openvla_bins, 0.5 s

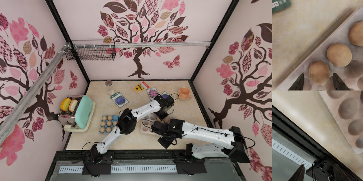R 186 335 713, 1 64 77, 71 -55 45, 49. L 197 212 894, 17 55 82, 57 62 -53, 50. Camera 888, -1 -64 -77

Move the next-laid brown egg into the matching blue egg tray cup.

128 128 128 128 128 128 134 128 131 132 128 127 129 133
